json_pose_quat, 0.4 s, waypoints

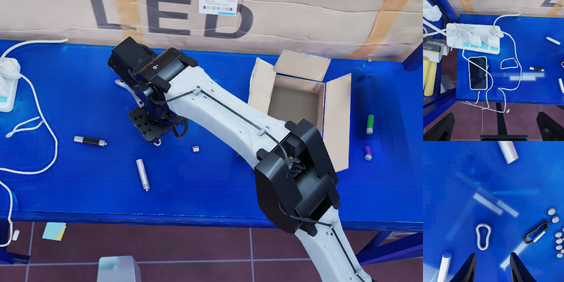R 356 26 47, 11 5 -99, 58 -81 3, 40. L 274 353 296, 44 0 -90, 0 -100 0, 95. Camera 0 -1 853, 37 -9 -92, -3 -100 8
{"right": {"position": [0.356, 0.026, 0.047], "rotation": [0.007, -0.950, -0.305, -0.062], "gripper": 0.040}, "left": {"position": [0.274, 0.353, 0.296], "rotation": [0.002, -0.974, -0.002, -0.227], "gripper": 0.095}}

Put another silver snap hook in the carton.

{"right": {"position": [0.345, 0.033, 0.005], "rotation": [0.017, -0.948, -0.314, -0.059], "gripper": 0.041}}
